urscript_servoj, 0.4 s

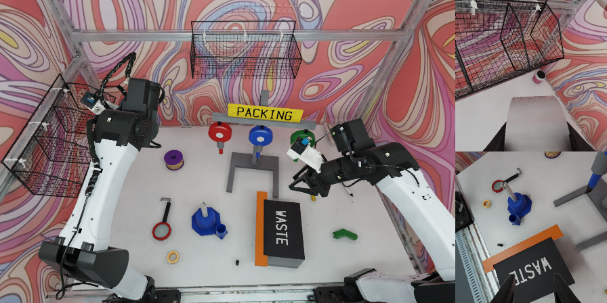R joints 18 74 83 -70 -33 -28, 243 -126 290, 20 65 -73, 84 -50 -21, 37. L joints -13 89 110 -68 -46 -64, 372 344 396, 62 60 -52, 79 -49 37, 47. Camera -114 67 872, 63 -1 -78, -2 -100 0
servoj([0.3221, 1.2993, 1.4465, -1.2179, -0.5806, -0.4819]) # right
rq_move(157) # right
servoj([-0.2246, 1.5584, 1.9219, -1.1915, -0.7952, -1.1123]) # left
rq_move(130) # left

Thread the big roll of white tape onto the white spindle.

servoj([0.5476, 1.7068, 1.9708, -1.4064, -0.6424, -0.4373]) # right
rq_move(158) # right
servoj([-0.3678, 1.3364, 1.5947, -0.9353, -0.3598, -1.2405]) # left
rq_move(247) # left
